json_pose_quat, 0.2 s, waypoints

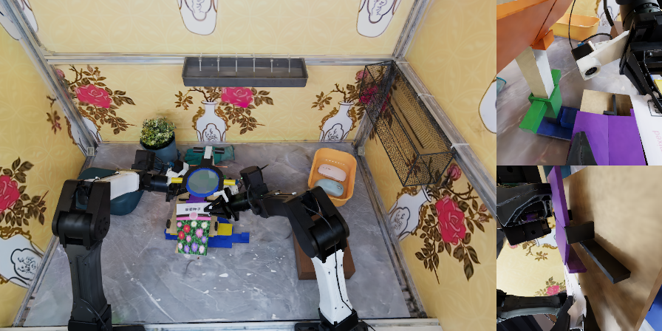R 355 47 97, -5 94 -34, -15 -34 -93, 9. L 446 105 99, 10 -93 -35, -99 -11 0, 0. Camera -133 -62 902, 64 -2 -76, -2 -100 1
{"right": {"position": [0.355, 0.047, 0.097], "rotation": [0.573, -0.816, 0.046, 0.063], "gripper": 0.009}, "left": {"position": [0.446, 0.105, 0.099], "rotation": [0.381, 0.612, -0.549, 0.424], "gripper": 0.000}}

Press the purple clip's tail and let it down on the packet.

{"right": {"position": [0.354, 0.044, 0.090], "rotation": [0.560, -0.825, 0.067, 0.045], "gripper": 0.003}, "left": {"position": [0.444, 0.105, 0.095], "rotation": [0.383, 0.623, -0.545, 0.411]}}
